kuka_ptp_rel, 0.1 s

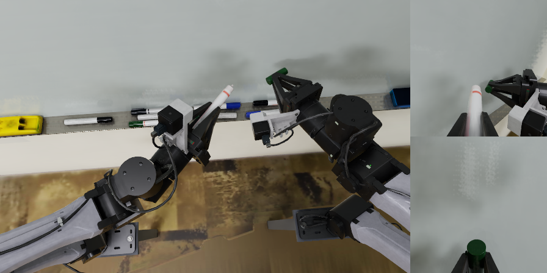R joints 29 49 32 5 1 -92, 295 -146 257, 86 45 -23, 19 14 97, 17. L joints -65 63 34 33 -22 -10, 220 0 305, 73 -68 5, -68 -72 18, 16. Camera 16 21 811, 29 -1 -96, -7 -100 -1

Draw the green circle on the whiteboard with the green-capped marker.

R: PTP_REL {A1 -2.46, A2 -2.61, A3 -0.59, A4 -2.12, A5 -1.02, A6 -0.19}
R: GRIP(0.0)
L: PTP_REL {A1 0.00, A2 1.96, A3 2.94, A4 -0.54, A5 -0.71, A6 1.44}
L: GRIP(0.0)
